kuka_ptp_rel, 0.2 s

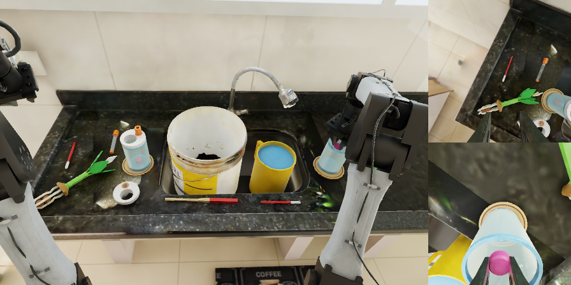R joints -24 135 117 -64 4 31, 447 -440 111, 11 -12 -99, -82 -57 -2, 23. L joints 26 111 118 -68 0 0, 423 433 301, 43 21 -88, 43 -90 0, 34. Camera -120 6 702, 70 -6 -71, -4 -100 4

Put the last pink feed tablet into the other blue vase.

R: PTP_REL {A1 0.07, A2 -0.08, A3 -0.17, A4 0.26, A5 0.50, A6 0.41}
R: GRIP(36.0)
L: GRIP(33.9)
